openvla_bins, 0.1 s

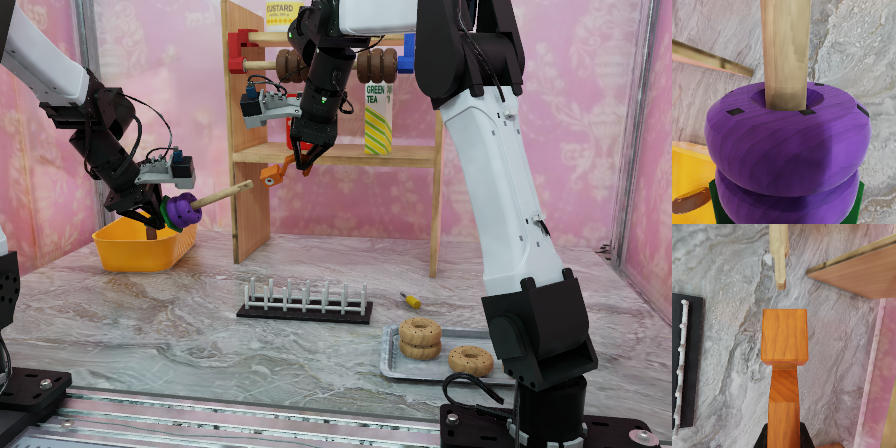R -54 -103 914, -29 73 62, 0 -65 76, 13. L -305 -9 982, 40 69 60, 4 64 -76, 20. Camera 358, 0 -97 -25

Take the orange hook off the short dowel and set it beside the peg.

128 128 128 128 128 128 0 128 128 128 128 128 128 21
